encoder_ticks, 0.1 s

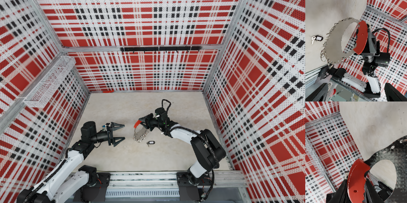R joints 34 91 49 16 -31 95, 315 16 165, 34 86 -39, -46 -21 -86, 28. L joints -12 48 26 -3 54 -93, 216 118 204, 34 -91 -25, 47 -7 88, 87. Camera -121 -71 894, 64 1 -77, 0 -100 -2
2437,3081,2601,2225,1697,3132,28,1907,2598,2339,2017,2662,991,87

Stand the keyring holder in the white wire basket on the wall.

2436,3051,2600,2285,1679,3134,9,1907,2598,2339,2017,2662,991,89
